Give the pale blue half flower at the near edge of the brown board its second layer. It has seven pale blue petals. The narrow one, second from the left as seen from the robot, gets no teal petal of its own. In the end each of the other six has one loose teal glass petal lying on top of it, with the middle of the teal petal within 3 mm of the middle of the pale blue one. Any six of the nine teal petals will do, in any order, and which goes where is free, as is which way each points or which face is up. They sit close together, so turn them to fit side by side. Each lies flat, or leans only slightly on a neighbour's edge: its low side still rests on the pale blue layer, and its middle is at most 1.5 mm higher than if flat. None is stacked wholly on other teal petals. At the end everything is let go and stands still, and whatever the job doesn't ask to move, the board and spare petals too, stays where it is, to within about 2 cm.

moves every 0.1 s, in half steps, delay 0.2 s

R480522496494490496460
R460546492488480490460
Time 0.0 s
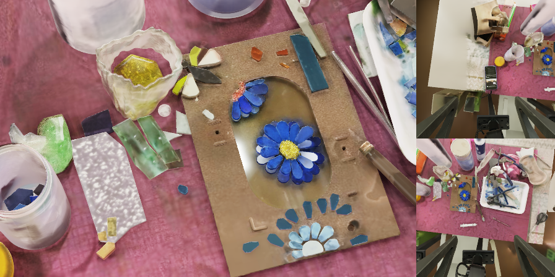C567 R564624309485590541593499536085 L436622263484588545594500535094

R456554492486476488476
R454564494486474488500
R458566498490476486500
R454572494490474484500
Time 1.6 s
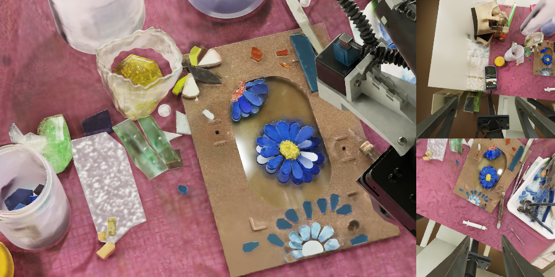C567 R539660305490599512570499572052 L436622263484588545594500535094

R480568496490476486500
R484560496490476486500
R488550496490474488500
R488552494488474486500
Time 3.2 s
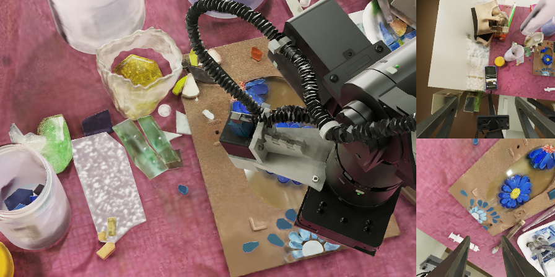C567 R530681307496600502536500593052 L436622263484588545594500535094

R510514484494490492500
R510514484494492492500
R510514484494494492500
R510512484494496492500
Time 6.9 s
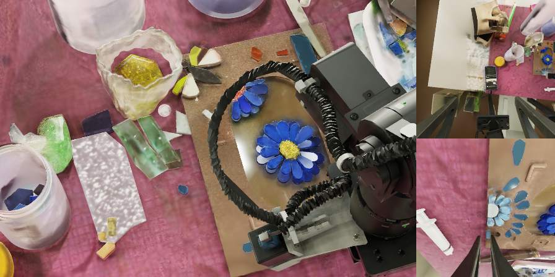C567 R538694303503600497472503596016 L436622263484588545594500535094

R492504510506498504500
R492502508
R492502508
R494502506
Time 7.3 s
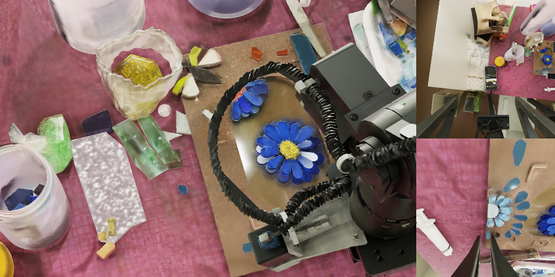C567 R538695303502600498471503596016 L436622263484588545594500535094

R496498504
hold
hold
R500500500500500500491
R500500500500500500491
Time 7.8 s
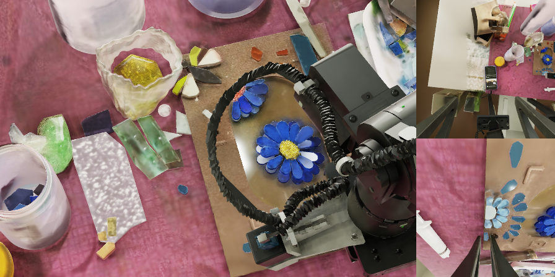C567 R538695304502600499471501596016 L436622263484588545594500535094

hold
hold
hold
hold
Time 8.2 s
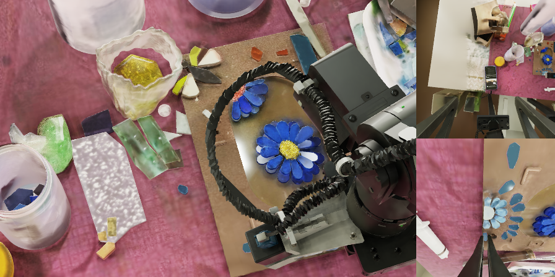C567 R538695304501600500471500596007 L436622263484588545594500535094

hold
R500478498
R500458498
R492442496500502500506
R484426496
R476434494502506502500
R476450490502508502500
R484478488500510500500
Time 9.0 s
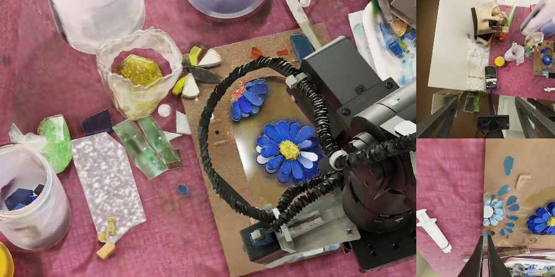C567 R534690304501600500469500595007 L436622263484588545594500535094

R488494492500510500500
R494498498500510500500
R494504500500506500500
R494510502500502500500
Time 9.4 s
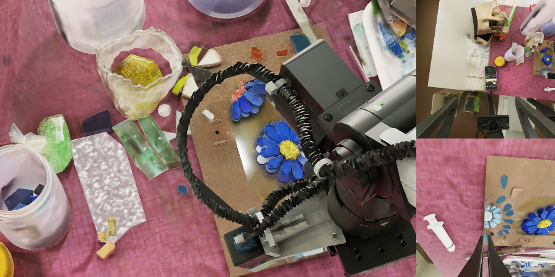C567 R533690303501600500469500595007 L436622263484588545594500535094

R494514502500498500500
R496518500498496500500
R498518498
R496516498498494500500
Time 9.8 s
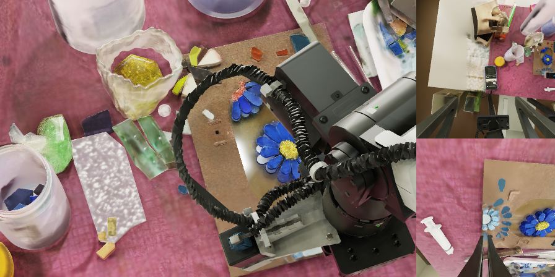C567 R532691303501600501469499595007 L436622263484588545594500535094

R496514498498494500500
R496512498498494500500
R498510496
R500508496
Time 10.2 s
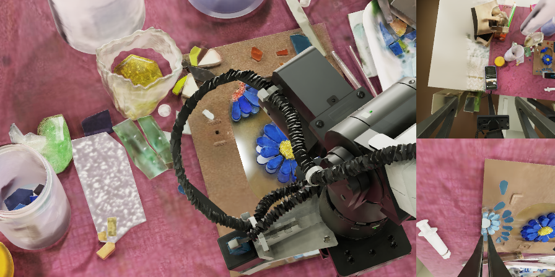C567 R531693304500600501466499594007 L436622263484588545594500535094

R500506494
R500504496
R500504494
R502504494
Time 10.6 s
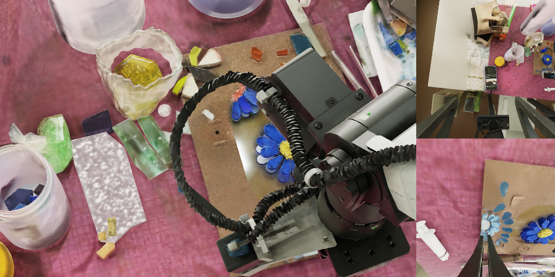C567 R531693304500600502466499594007 L436622263484588545594500535094

R502504496
R500502496
R500502496
hold
hold
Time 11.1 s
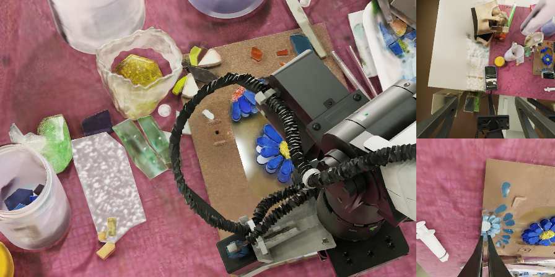C567 R531694303501600501465499594007 L436622263484588545594500535094

hold
hold
R500500494
R500500496
R500500496
R502500496
R502500496
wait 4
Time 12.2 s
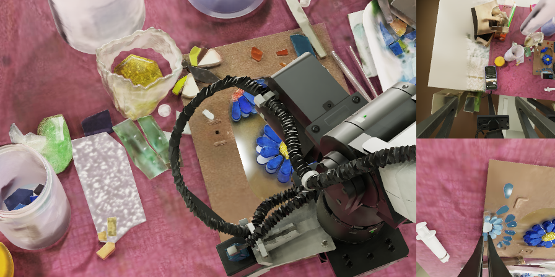C567 R531694303501600500465500594007 L436622263484588545594500535094

R500500500500500500514
R500500500500500500512
R500500502500500500508
R500500500
R500500500
